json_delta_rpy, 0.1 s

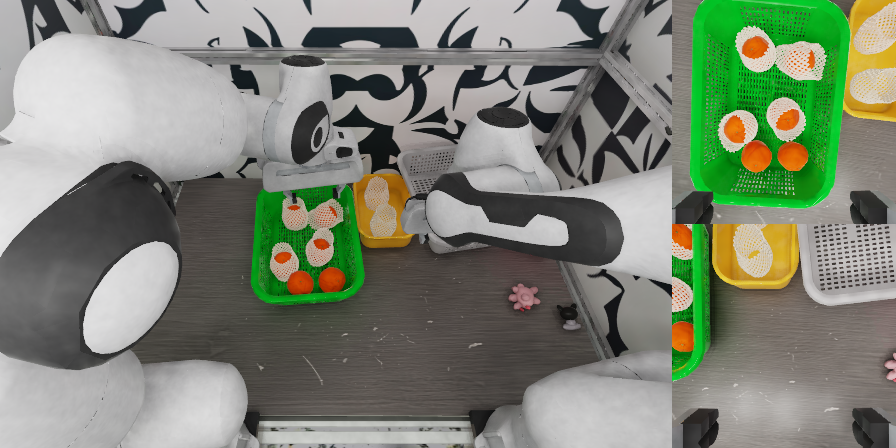R 325 -162 269, -1 3 -100, 6 -100 -3, 78. L 425 103 285, -9 -3 -100, 14 -99 1, 78. Camera -103 67 858, 62 -1 -79, -1 -100 1

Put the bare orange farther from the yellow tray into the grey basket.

{"right": {"position": {"x": 0.7, "y": 14.1, "z": -4.9}, "rotation": {"roll": 0.3, "pitch": 0.0, "yaw": 0.2}}, "left": {"position": {"x": -6.9, "y": 11.1, "z": 7.2}, "rotation": {"roll": 0.2, "pitch": -0.2, "yaw": -0.3}}}
